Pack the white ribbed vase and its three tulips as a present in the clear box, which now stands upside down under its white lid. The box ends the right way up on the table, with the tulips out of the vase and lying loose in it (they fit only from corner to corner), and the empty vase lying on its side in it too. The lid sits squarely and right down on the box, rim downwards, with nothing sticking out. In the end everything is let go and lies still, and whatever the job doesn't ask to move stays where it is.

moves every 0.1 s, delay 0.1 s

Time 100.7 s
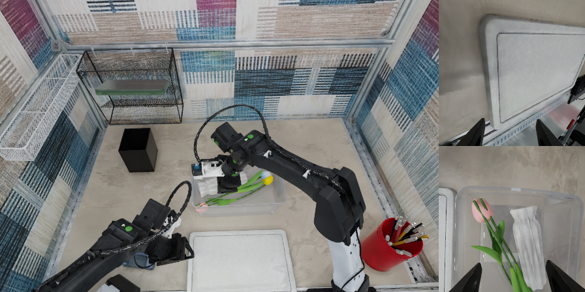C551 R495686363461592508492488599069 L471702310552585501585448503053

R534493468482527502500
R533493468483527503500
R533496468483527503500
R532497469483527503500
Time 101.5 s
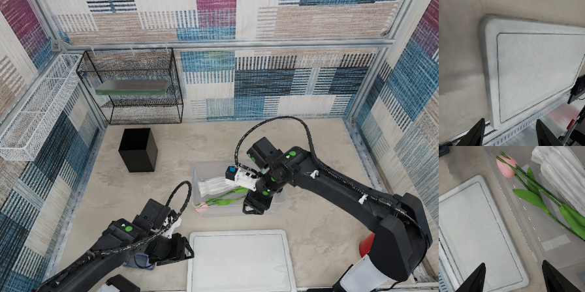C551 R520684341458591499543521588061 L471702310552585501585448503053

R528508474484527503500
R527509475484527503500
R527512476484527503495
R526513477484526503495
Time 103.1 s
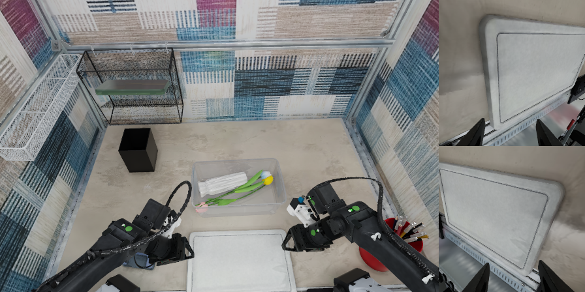C551 R548699315447585498584552516052 L471702310552585501585448503053

R506509493493508500500
R506508493493507500500
R506508492493507500500
R506507493494507500500
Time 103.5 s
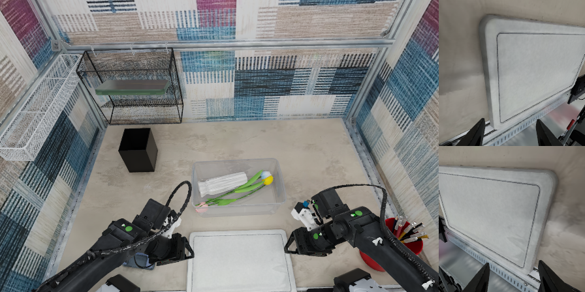C551 R549701313446584499584554509052 L471702310552585501585448503053

R505506493494506499500
R503505494494504499500
R502504495495503499500
R502503496495502499500
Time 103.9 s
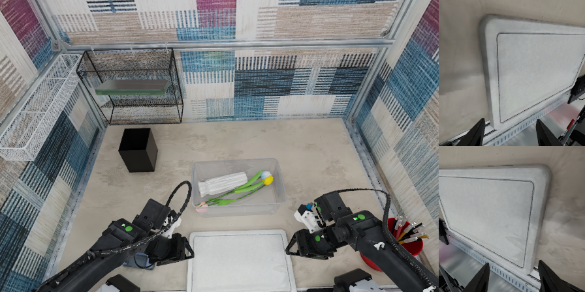C551 R550702312446584500584554505052 L471702310552585501585448503053

R502503496496502499500
R502503497496502499500
R502503497496502499500
R502503497496501499500
R501502497497501499500
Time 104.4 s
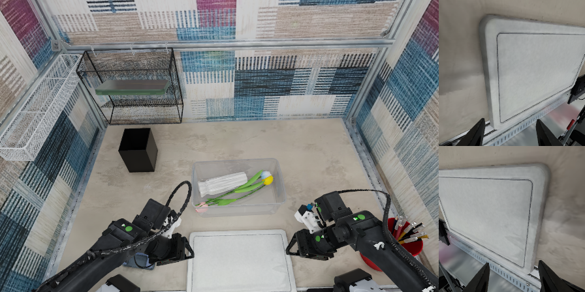C551 R550702312446584499584554503052 L471702310552585501585448503053

R501501498
hold
hold
hold
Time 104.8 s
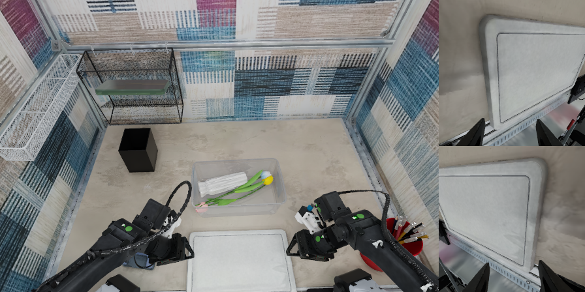C551 R551703311446584497584554501052 L471702310552585501585448503053

hold
R498507500 L502507500
R496515500 L504515501501499499500
R494521502 L506522501
R493522505 L506525501
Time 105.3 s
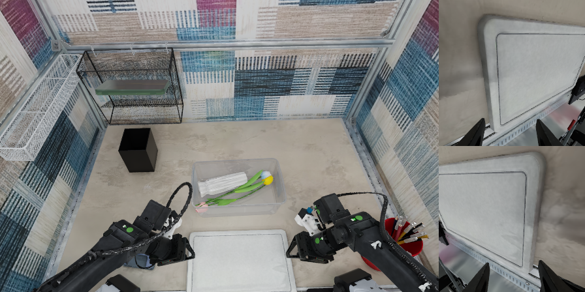C551 R551706310446584496584554500052 L471704309553585501585447502053

R493522508504500500500 L506523504
R494522510505500500500 L505523507502498499500
R495517510505500500500 L505518507502498499500
R495511511505500500500 L505513506503498499500
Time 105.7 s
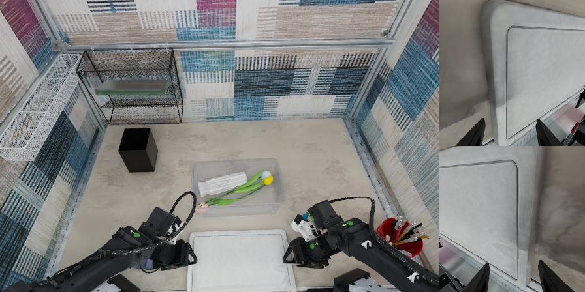C551 R549714308447584494585553499052 L472713308553585499585448503053

R494506511506500500500 L506507506503498499500
R495506509505500500500 L506506505
R496505507504500499500 L504505504
R497503507503500499500 L503505503
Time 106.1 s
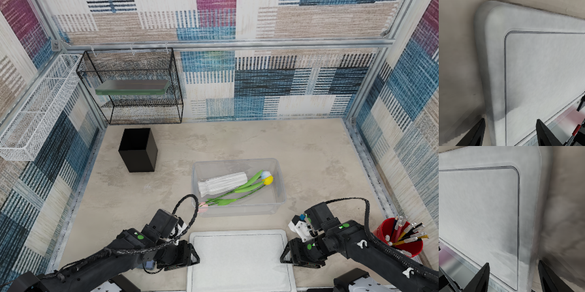C551 R548715310446584495584554500052 L474714309554584501584446502053

R496502506503500499500 L502504502
R497502506503500499500 L501504501
R496502505503500499500 L503504501
R494502505503499499500 L505504501
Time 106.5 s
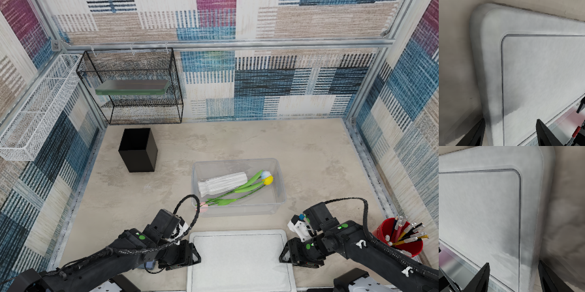C551 R547716310446584496584554499052 L475715310553585502585447502053

R490501506504499501500 L509501503501500498500
R487499508504498504500 L513498505502501495500
R484497509505497508500 L517496506503502492500
R480495511506496510500 L520494508504503490500
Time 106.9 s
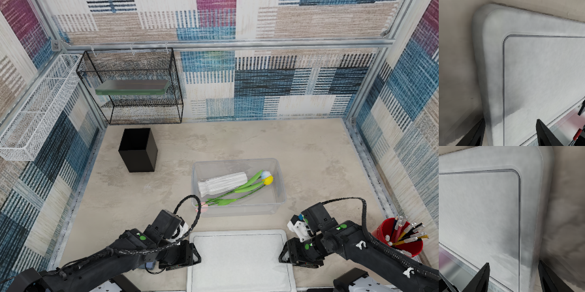C551 R547716310448585496585552499052 L475715310552585502585448503053

R480495511506496511500 L520494508504503490500
R480494511507496511500 L520494508504503490500
R480490511507496511500 L520490507504503490500
R480486511507496511500 L520485507505503490500
R480478510507496511500 L520477507505503490500
R480470510506496511500 L520470506504504490500
R481454509505496510500 L519454506503504489500
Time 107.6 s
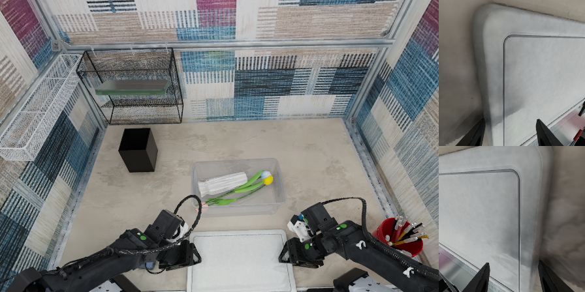C551 R547716310448585496585552499052 L475715310551586502586449503053

R481440510506496510500 L520438508504503489500
R481429510505496510500 L520427509504503488500
R482426508504496511500 L520422508504503488500
R482426506503496511500 L520422506502504488500
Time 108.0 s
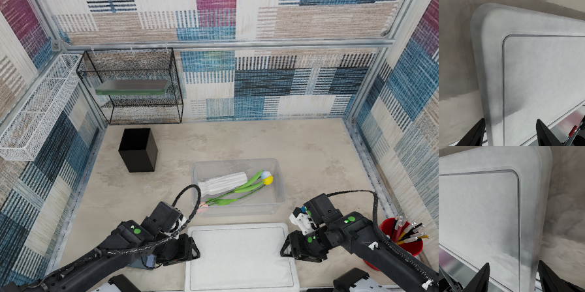C551 R547702312449586498586551499052 L475702311550587503587450503053

R482426506503496511500 L519423506502504487500
R482434515503496511500 L519431514502504487500
R482442523502495511500 L519441522502504487500
R482460534502495511500 L520458532501505487500
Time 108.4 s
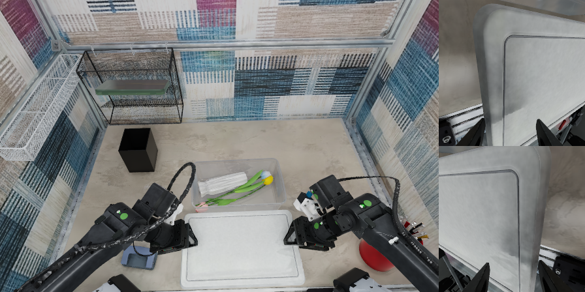C551 R547684314449586499586551499052 L474683314550587504587450504053

R482473541502494512500 L520471537501506487500
R481480537503493512500 L520478534502507487500
R481481540505492513500 L520480537503507487500
R481481544506492512500 L520481540504507488500
